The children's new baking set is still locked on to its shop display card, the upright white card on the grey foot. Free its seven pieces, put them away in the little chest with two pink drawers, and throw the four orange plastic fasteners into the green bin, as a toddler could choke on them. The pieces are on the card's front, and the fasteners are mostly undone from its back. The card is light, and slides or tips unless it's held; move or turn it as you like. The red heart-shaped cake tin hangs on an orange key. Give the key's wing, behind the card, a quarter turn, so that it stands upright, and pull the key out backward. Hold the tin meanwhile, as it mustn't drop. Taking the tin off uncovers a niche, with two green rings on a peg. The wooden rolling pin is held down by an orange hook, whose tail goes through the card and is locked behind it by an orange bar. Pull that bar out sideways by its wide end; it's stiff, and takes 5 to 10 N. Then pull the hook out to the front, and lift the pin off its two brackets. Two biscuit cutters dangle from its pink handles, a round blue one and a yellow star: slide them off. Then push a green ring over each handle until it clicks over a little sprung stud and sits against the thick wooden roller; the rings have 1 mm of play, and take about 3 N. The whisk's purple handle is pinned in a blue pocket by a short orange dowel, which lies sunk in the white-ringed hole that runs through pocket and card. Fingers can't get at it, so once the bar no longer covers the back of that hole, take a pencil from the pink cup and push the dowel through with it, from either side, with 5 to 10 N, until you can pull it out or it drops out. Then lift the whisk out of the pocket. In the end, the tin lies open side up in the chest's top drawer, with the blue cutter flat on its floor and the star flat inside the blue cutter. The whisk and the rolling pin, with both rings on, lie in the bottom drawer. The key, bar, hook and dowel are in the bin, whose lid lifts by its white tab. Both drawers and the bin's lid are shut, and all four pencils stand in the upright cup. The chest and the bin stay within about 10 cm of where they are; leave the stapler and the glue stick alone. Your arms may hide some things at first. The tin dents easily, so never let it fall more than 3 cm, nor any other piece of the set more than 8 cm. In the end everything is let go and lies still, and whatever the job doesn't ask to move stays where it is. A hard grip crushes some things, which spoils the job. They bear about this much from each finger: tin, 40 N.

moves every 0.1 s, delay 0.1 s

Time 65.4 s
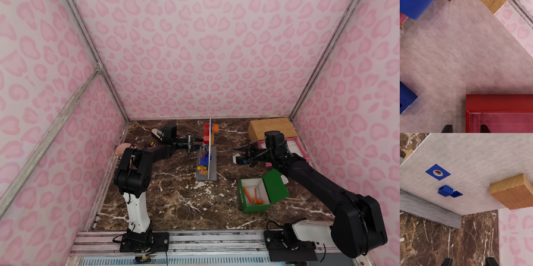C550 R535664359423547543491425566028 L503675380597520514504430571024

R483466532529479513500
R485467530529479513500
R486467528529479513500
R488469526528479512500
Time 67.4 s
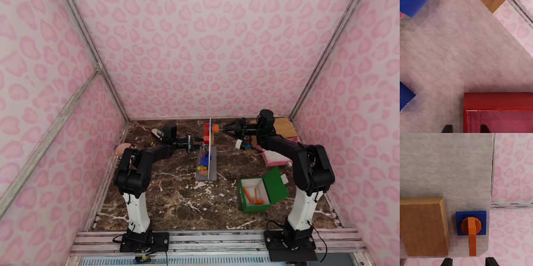C550 R523650381400501504499400505028 L503674380597520514504430571024

R504498507503500501500
R504500506
R502501504
hold
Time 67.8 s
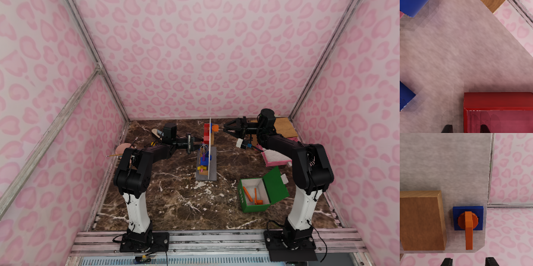C550 R524649382400500504500400502028 L503674380597519514504430571024

hold
hold
hold
hold
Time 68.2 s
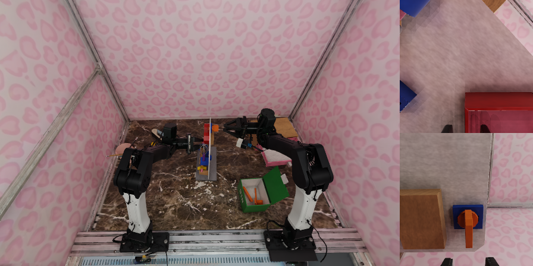C550 R524649383400500504500400502028 L503674379597519513504430571024

R491500499 L500500500500500500495
R483500498 L500500500500500500495
R479500499500501499500 L500500500500500500493
R482500499 L500500500500500500493
R484501500 L500500500500500500493
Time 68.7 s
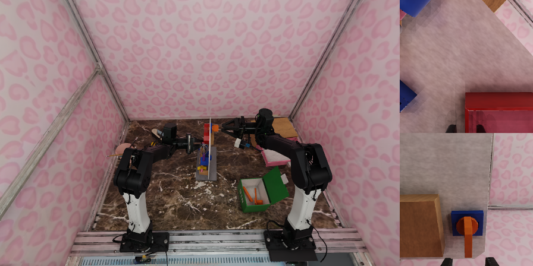C550 R521649382400500503500400502028 L503674379597520513504430571016

R487503502 L500500500500500500494
R486503502 L500500500500500501495
R485503502
R486503501
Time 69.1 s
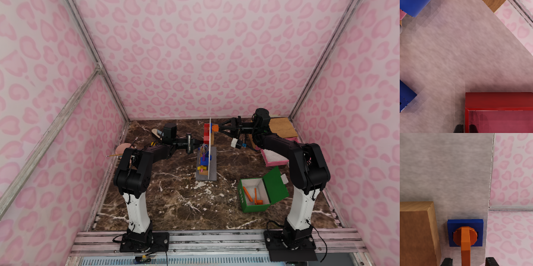C550 R518649382400500503500400502028 L503674379597520513504430571006

R487503502
R488503501
R490503501
R493503501
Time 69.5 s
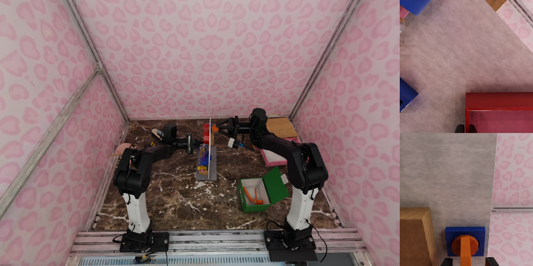C550 R515649382400500503500400501028 L503674379597520513505430571005

R495503501 L500500502500500500495
R496503501 L500500502500500500495
R496503500
R496503500
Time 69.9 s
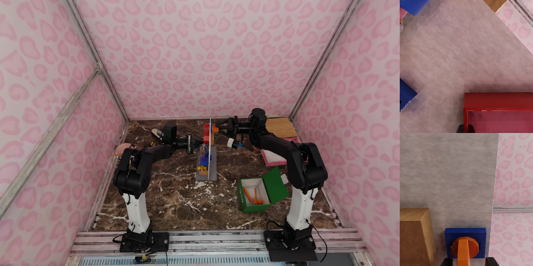C550 R514649383400500504500400502028 L503674379597520513505430571003

R496503500
R497502500 L500501502500500500506
hold
hold
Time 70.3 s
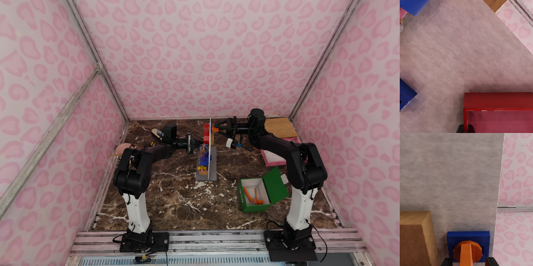C550 R513649383400501504499400502028 L503674379597520513505430571003

hold
hold
R500500500500500500495
R500499500500500500495
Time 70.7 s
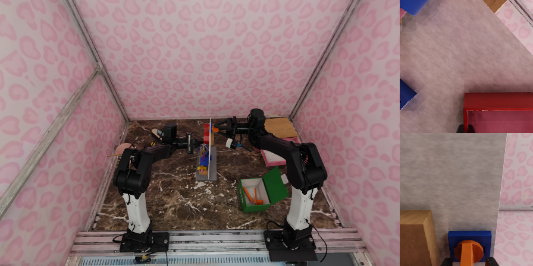C550 R513650383400501505499400502027 L503674379597520513505430571003

R500499500500500500493
R500499500500500500493
R500499500500500500493
R500499500500500500493
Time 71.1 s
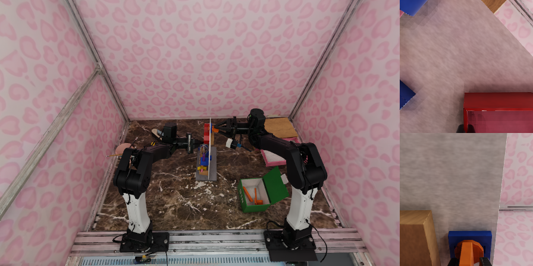C550 R513650383400501505499400502018 L503674379597520513505430571003

R500499500500500500493
R500499500500500500494
R500500499500500500495
R500500499500500500495
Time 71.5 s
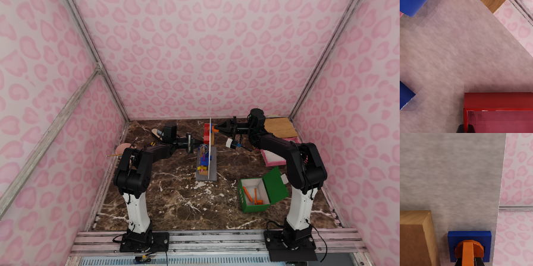C550 R513649383400501505499400502008 L503674379597520513505430571003

R500500499500500500495
R500500499500500500495
R500500499500500500495
R500500499500500500506
R500500499478500501500
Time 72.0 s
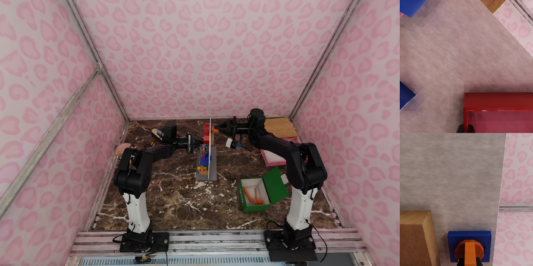C550 R513649383400501505499400502006 L503674379597520513505430571003

R500500500455500502500
R500500499436500503500
R500500500425501503500
R500500500420501504500
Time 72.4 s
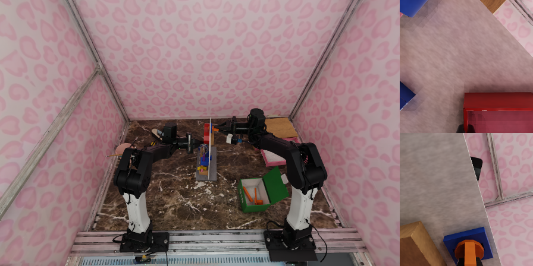C550 R513649383400501505501408538006 L503674380597520513505430571003

R500499500418501504500
R500499499416501504500
R501499499416501504500
R501499500439501503500
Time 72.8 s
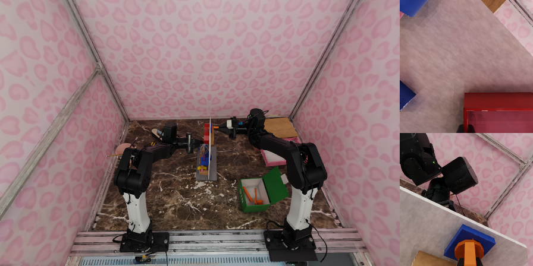C550 R513649383400501505504460591006 L503674380597520513505430571003

R501498500461500502500
R501498500479500501500
R501498500489500501500
R501498500494500501500 L496500499
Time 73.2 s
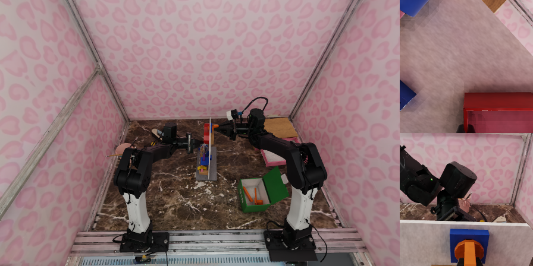C550 R513649383400501504504498600006 L503674380597520513505430571003

R501498501496501501500 L493500499
R501498500 L491500499
L489500498
L487500498
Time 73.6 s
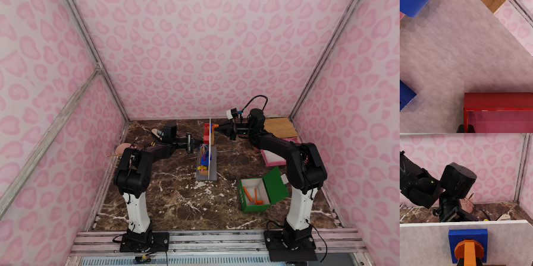C550 R513650383400501504504505600006 L503674380597520513505430571003

R501498500503500500500 L486500498
R501498500503500500500 L489499498
L494497497
L498494496502502499500
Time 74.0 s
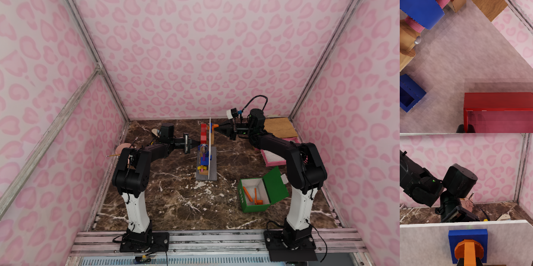C550 R513649383400501505505505600006 L499676380597521514504432573003

L499493496503503498500
L499493496503503498500
L499493496503503498500
L499493497503502498500
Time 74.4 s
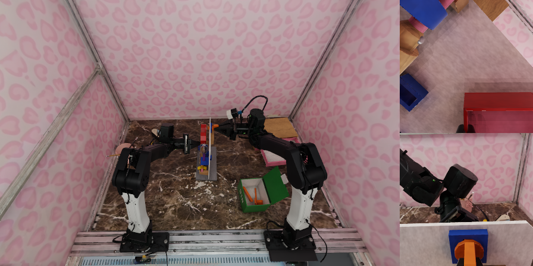C550 R513649383400501505505503600006 L499676380597521514505432573003

L499494498
L499495498
L500496499
L500497499
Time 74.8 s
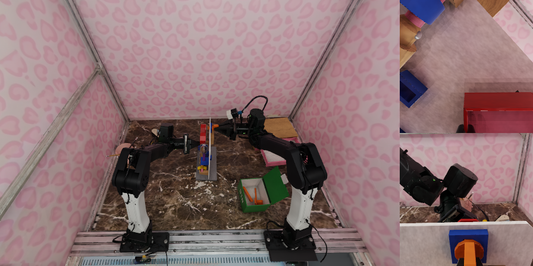C550 R513649383400501505505503600006 L499675380597520512505431572003

L500496499
L500497500
L500497500
L500496500
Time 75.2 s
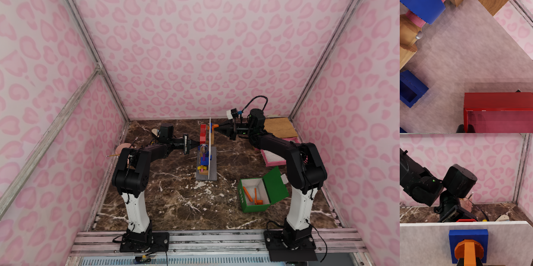C550 R513649383400501505505503600006 L499675379597520512505430571003

L500497500
L500497500
hold
hold
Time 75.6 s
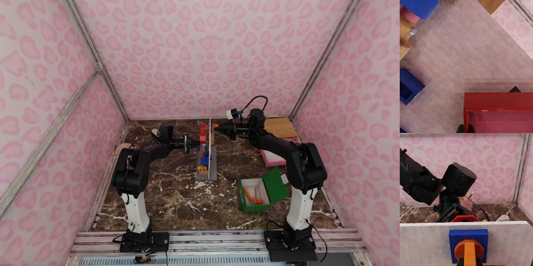C550 R513649383400501505505503600006 L499674379597519512505429571003

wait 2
L486498501499499501500
L472495502500498502500
L467477501502493507500
L471460498505489512500
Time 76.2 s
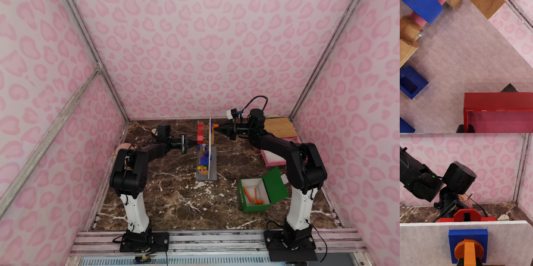C550 R513649383400501505505503600006 L494674380597521515504430572003

L481445488508488517500
L486442482509487521500
L488454471506487525500
L490468462503488527500
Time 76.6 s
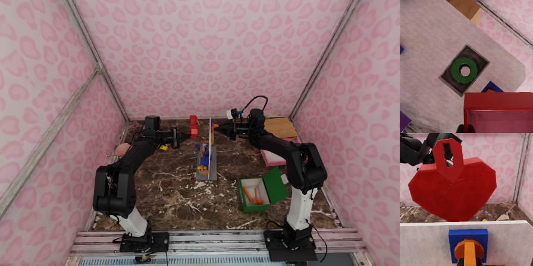C550 R513650383400501505505503600006 L486653376591530530505423563003

L493485457500491527500
L493495457500494526500
L493500460500496525500
L494505460500498525500
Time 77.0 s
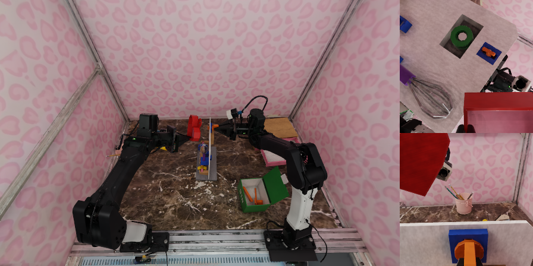C550 R513650383400501505505503600006 L486642362580546538517421559003

L494506459501500525500
L494506462502501523500
L494510462503503524500
L495514462503505525500
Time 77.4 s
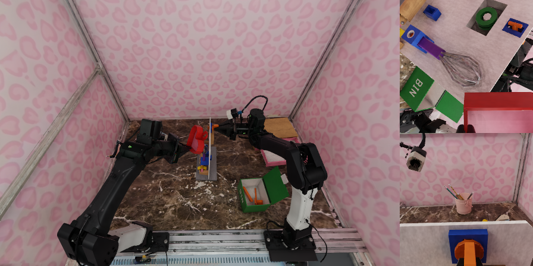C550 R513649383400501505505503600006 L486641347571559538534424556003

L495515470502505522500
L495520472502506523500
L495525473503507525500
L496522480503506521500
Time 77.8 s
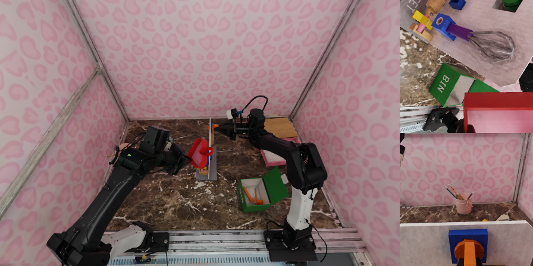C550 R513649383400501505505503600006 L487644336562571534551431550003

L495529482502506522500
L495538485501506524500
L496536488500505522500
L496540489500506522500
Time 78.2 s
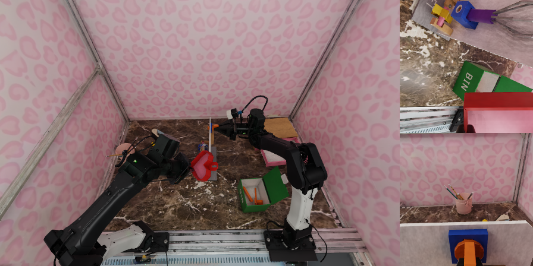C550 R513649383400501505505503600006 L489650327553579530567439543003

L496543493500506524500
L496544494500505523500
L497546494500506523500
L494548495501504523500
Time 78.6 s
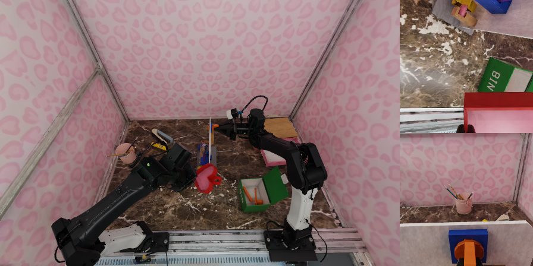C550 R513649383400501505505503600006 L490661322542587525579452538003

L495547497502505523500
L494548498502504523500
L492548499503503523500
L490549498504503523500
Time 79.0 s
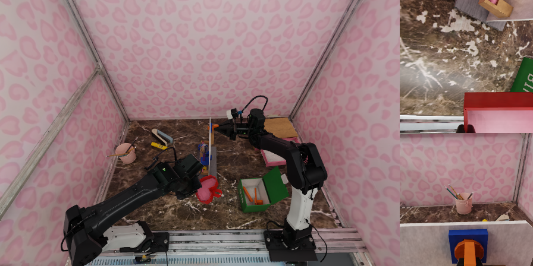C550 R513649383400501505505503600006 L490675318527594521589468532003

L490536501504501518500
L487535501504500518500
L484536502505500518500
L480545497504501522500
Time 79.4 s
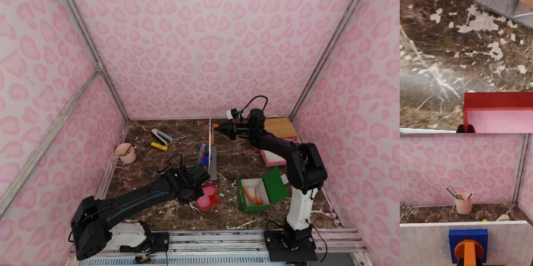C550 R513649383400501505505503600006 L489686316515597521594480528003

L481537498503500520500
L484533501504500516500
L486529504505499512500
L485530503504499512500
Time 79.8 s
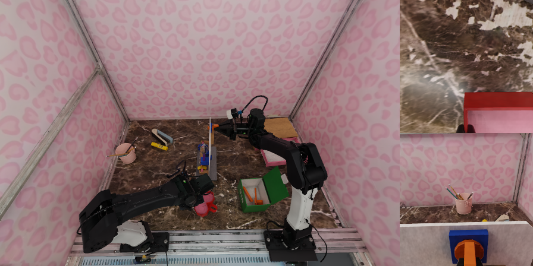C550 R513649383400501505505503600006 L487697314503598521596491527003

L486526503503500512500
L489521504503500510500
L490518504503500509500
L490517503503500509500
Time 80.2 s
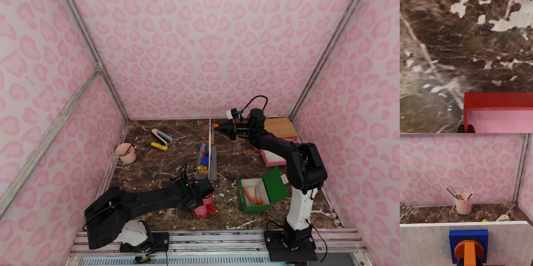C550 R513649383400501505505503600006 L486704314500598522596493527003

L488517502503500509500
L488516502503500509500
L488516502502500509500
L488515502502500509500
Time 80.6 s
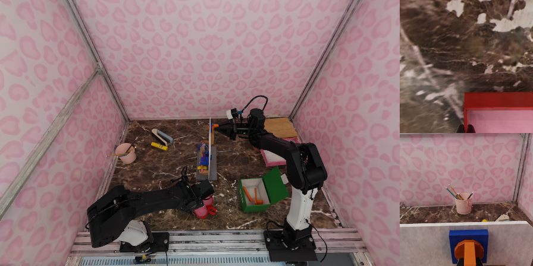C550 R513649383400501505505503600006 L486707315501597523596493527003

L488514501502500509500
L487511501502500509500
L487509501502500509500
L487507501502500510500
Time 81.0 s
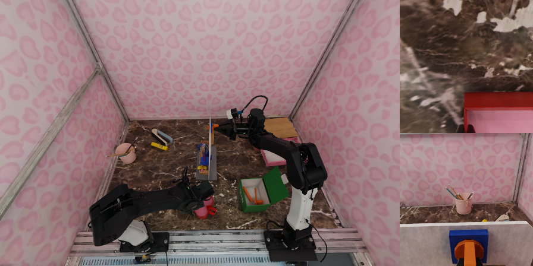C550 R513649383400501505505503600006 L487709315501597523596492527003

L486507500501500510500
L485507500501500510500
L486506500501500510500
L487505500501500509500
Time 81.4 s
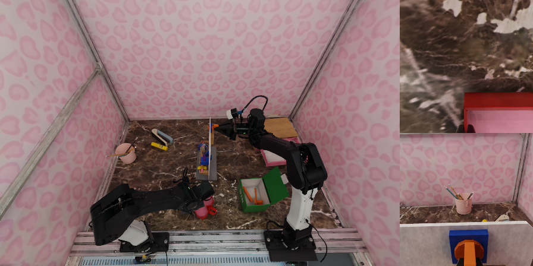C550 R513649383400501505505503600006 L486710315500597524596494527003

L489503499501500507500
L490503499500500505500
L492502498499500504500
L494502498499500503500
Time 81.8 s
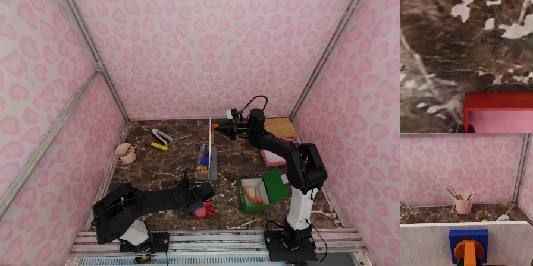C550 R513649383400501505505503600006 L485710316496597526596497527003

L494502498499500503500
L494502498499500503500
L495502498499500503500
L495502498
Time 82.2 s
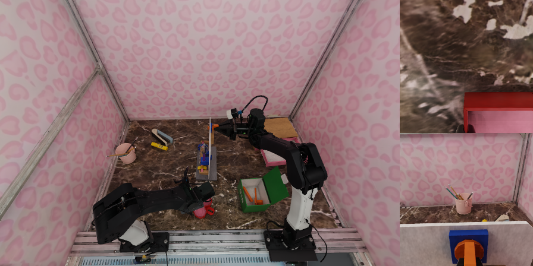C550 R513649383400501505505503600006 L484710316495597526596497527003

L496502498
L495502498
L495502498
L496502498499500502518
L496502498499500502518
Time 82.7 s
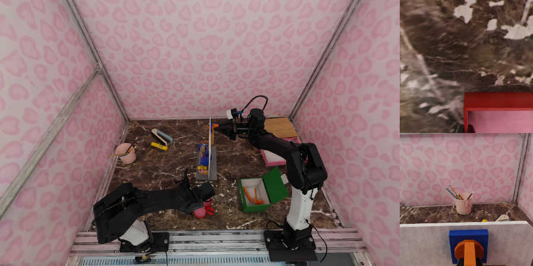C550 R513649383400501505505503600006 L484710315494597525596499527006

L498501498499501500511
L504498501
L506498502501500496500
L507497502501501496500
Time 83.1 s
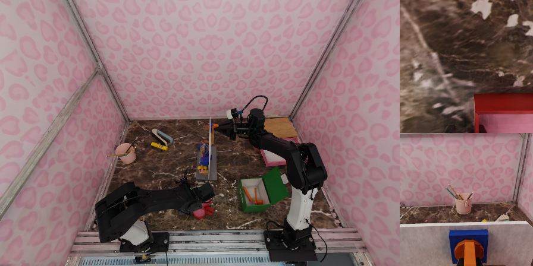C550 R513649383400501505505503600006 L481712314490597524596504527020

L508475504502501496500
L507453505502500496500
L510436515505500496500
L509432524507499497500
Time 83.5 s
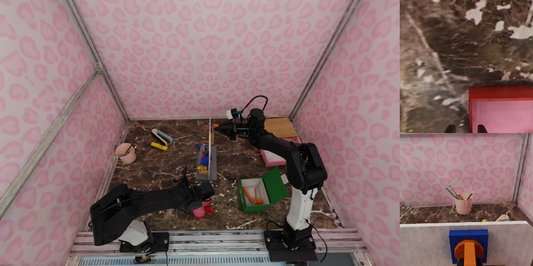C550 R513649383400501505505503600006 L484704316494596526596499527020

L503437529508499500500
L498441531509499501500
L498439531511501501508
L500436531512502500508
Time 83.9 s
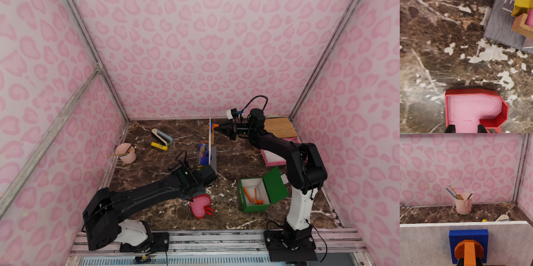C550 R513649383400501505505503600006 L487684325498594534595491529021

L502434531513503500505
L503433531513504500500
L506435532513506501500
L508439533513507502500
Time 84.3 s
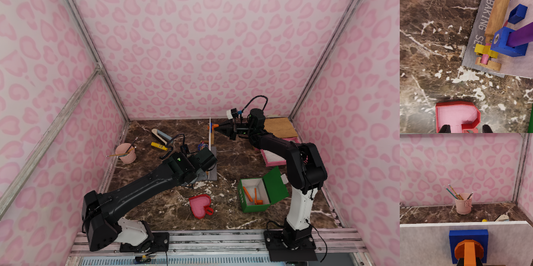C550 R513649383400501505505503600006 L489663334503588547596484525028

L515445537513510505500
L520449540513511507500
L523460541513512508500
L524471540512511510500
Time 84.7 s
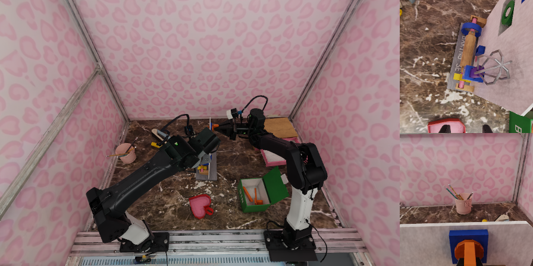C550 R513649383400501505505503600006 L495645345506582557597483514028

L521480536510510510500
L517485529508507507500
L514491526507506507500
L513493524507505506500
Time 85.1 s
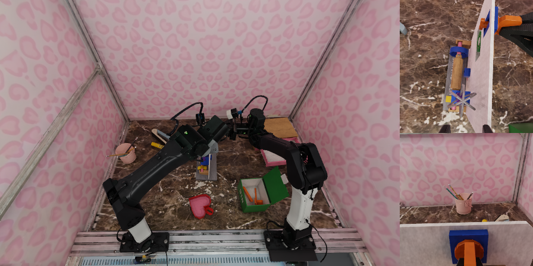C550 R513649383400501505505503600006 L501640354505578563599490504028

L515494525507504505500
L514495524507504504500
L513494523506503502500
L512492521506502501500
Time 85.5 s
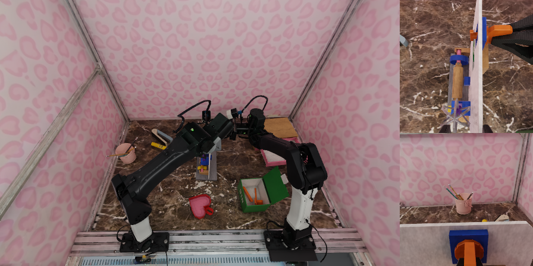C550 R513649383400501505505503600006 L504640358503576565600498498028

L512491520506502500500
L512493518506501500500
L511494518506501500500
L511494518506501500500
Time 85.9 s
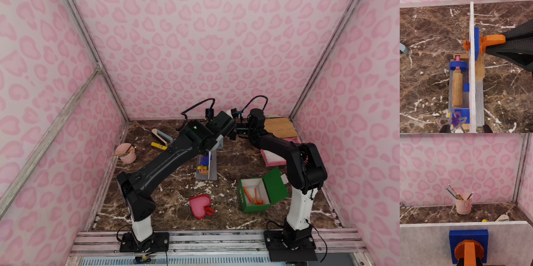C550 R513649383400501505505503600006 L506640361502575566600501496028

L510493516505501499500
L508493514505500498500
L507493512505500497500
L506494511504499497500
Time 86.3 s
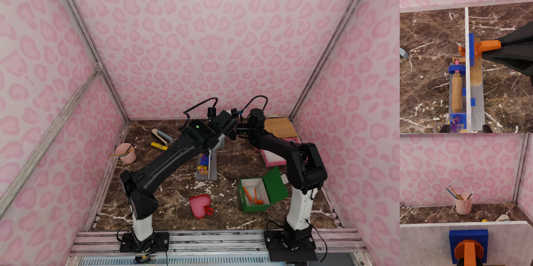C550 R513649383400501505505503600006 L507640362502574567600503494028

L506494510504499498500
L505495510504499498500
L505495509503500498500
L504497506
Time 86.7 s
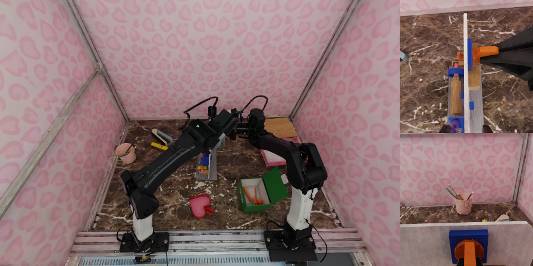C550 R513649383400501505505503600006 L508639364502573569600502495028

L503498504
L502499501
hold
hold
